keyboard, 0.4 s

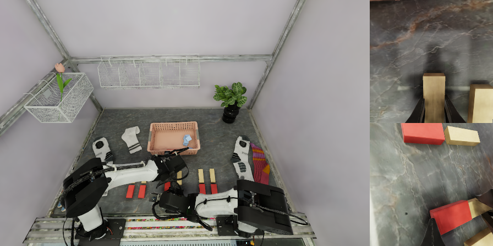R -87 773 174, -49 77 41, 20 -36 91, 0. L -91 776 276, -1 95 31, 100 0 1, 24. Camera 790, 0 77 64, 100 0 0

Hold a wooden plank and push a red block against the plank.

R> d2 r16 s8 L> d1 r1 w1 x24
